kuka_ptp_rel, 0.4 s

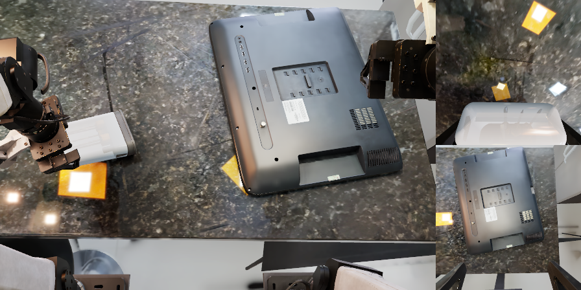R joints -13 76 97 -83 -6 -11, 274 -276 322, 48 -1 -88, -2 -100 0, 95. L joints 10 94 59 -53 6 -106, 279 260 62, 5 -9 -99, 90 43 0, 89. Camera 3 -6 716, 39 -5 -92, -1 -100 5

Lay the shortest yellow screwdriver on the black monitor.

L: PTP_REL {A1 -5.13, A2 5.41, A3 9.10, A4 -4.48, A5 -6.99, A6 7.20}
L: GRIP(48.6)
